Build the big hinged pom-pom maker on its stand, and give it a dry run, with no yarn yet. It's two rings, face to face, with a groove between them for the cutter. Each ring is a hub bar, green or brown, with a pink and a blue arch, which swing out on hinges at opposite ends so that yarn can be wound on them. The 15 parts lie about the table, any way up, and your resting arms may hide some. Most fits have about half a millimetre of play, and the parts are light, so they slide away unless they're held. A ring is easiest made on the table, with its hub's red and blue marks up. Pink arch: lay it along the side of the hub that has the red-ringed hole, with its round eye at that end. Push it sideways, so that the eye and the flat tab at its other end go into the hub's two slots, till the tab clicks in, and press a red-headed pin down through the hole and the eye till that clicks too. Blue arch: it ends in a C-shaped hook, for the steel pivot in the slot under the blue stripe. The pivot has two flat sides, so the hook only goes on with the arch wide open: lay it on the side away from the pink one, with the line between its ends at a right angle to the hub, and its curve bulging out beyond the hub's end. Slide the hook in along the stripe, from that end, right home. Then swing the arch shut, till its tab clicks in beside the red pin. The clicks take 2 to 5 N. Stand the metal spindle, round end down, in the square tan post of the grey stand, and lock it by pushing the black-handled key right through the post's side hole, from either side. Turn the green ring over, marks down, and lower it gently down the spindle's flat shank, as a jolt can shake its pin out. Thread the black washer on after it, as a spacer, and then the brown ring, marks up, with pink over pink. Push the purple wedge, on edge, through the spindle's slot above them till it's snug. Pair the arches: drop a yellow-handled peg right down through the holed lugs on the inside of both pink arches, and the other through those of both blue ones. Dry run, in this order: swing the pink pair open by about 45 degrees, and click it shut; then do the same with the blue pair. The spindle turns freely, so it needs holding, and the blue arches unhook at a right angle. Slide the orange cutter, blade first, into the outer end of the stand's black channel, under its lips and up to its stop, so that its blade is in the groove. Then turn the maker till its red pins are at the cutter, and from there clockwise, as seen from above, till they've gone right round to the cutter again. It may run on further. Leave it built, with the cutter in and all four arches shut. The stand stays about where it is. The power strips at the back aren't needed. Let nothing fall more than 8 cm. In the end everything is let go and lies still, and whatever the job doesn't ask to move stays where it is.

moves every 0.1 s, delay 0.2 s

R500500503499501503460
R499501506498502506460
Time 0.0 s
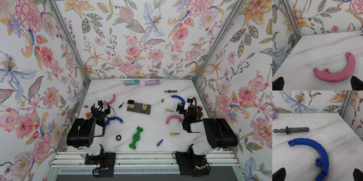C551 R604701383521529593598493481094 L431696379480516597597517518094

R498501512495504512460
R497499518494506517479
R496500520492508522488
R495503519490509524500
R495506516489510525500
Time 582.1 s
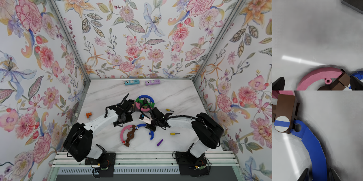C551 R522721343452587514534504594029 L478707346504598521595490530092

R500500502501503499500
R501501502
hold
hold
R499500499502503500500
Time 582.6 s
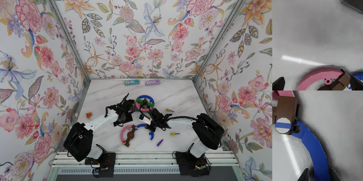C551 R522721342453587516538504593029 L478707346504598520595490530092

R499500496502505499500
R498500492502509499500
R498499491502513500500
R499499492501518500500
R500499492501522500500
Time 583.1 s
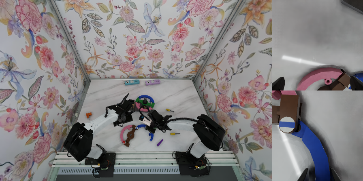C551 R521721340455587519542502591029 L478707346504598520595490530092

R500499493501524501500
R500499493501525501500
R500499494501526501500
R500499496501526501500
R502499499501520500500
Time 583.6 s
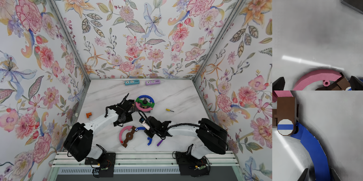C551 R521721334460587528561502580029 L478707346504598520595490530092

R503500500501519500500
R502500500501518499500
R500499498501518499500
R499499498501517499500
R498499499501517499500
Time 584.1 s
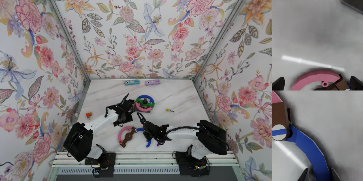C551 R520721330466587536576503564029 L478707346504598520595490530092

R499501502501513498500
R500502504501509498500
R501502505502506498500
R500501505502504497500
R500502505502503497500
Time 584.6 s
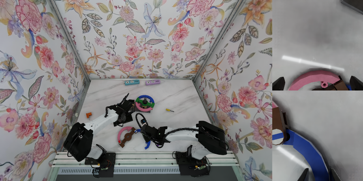C551 R520721328470587539584505554029 L478707347504598520595490530092

R500502505502502497500
R500502504502502497500
R500502505502501497500
R500502505502501497500
R500502504502501497500
R500502504502501497500
R500502505502501497500
R500502505502501497500
R500502504502501497500
R500502504502501497500
R500502504502501497500
R500502505502501497500
R500502504502501497500
R500502504502501497500
R500501504502501497500
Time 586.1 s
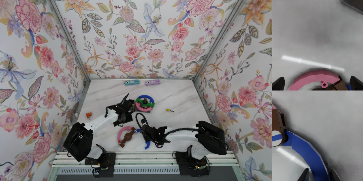C551 R520721329471587540586505551029 L478707347504598520595490530092

R499501503502501497500
R499501503
R499501503
R500501503
R500501503
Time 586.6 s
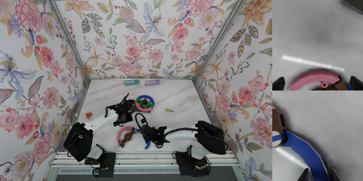C551 R520721329472587541586504551029 L478707347504598520595490530092

R500495503
R500488503
R500478503501499499500
R500469502502498499500
R501473499502492500500
R501484496502486499500
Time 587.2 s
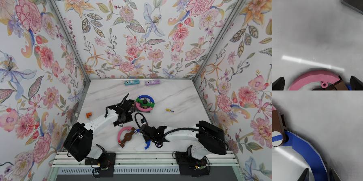C551 R520718329473587540586503551029 L478707347504598520595490530092

R503497494501484497515
R504506493500484496515
R504507495499489497508
R501503498500493499500
R499499500500495501500
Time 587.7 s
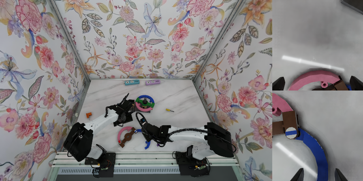C551 R520713327468587538579502561043 L478707347504598520595490530092

R499498501501497501500
hold
hold
hold
R500502501
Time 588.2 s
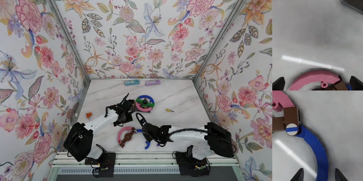C551 R520714327467587536576502565043 L478707347504598520595490530092

R500505502
R500509502
R500511502
R499511502
R499512501
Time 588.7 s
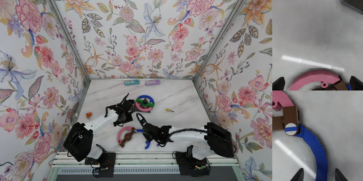C551 R520715327466587537576502565043 L478707347504598520595490530092

R499514501
R500516501
R501514500
R500513500
R500513501
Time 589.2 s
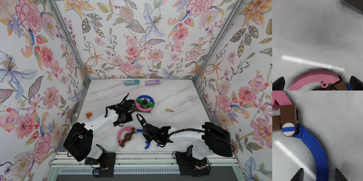C551 R520717327465586537576502565043 L478707347504598520595490530092

R500512500
R501510500
R501507500
R501507500
R501507500
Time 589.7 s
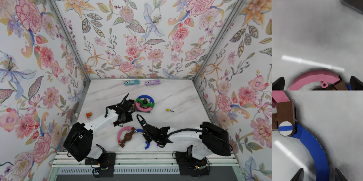C551 R520719327465586537576502565043 L478707347504598520595490530092

R502507500
R502507500
R502507500
R502507500
R502507500
R501507499
R501505499
R500502499
hold
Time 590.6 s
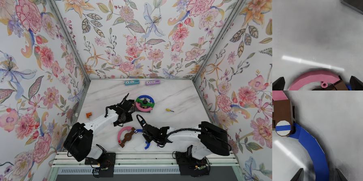C551 R520721327466587537576502566043 L478707347504598520595490530092

hold
R500501500500500500485
R500501500500500500485
R500501500500500500492
hold
